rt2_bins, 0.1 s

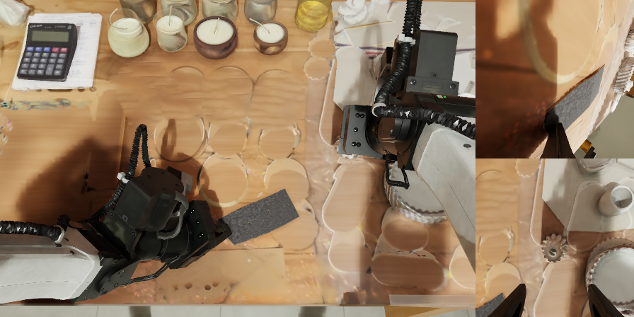R 342 -264 118, 49 -6 -87, -13 -99 0, 63. L 222 -40 12, 27 -68 -68, 26 -63 73, 0. Camera 34 -65 626, 47 0 -88, 0 -100 0

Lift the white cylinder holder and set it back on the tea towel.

0 133 116 132 128 127 127 86 128 128 128 128 128 128 254
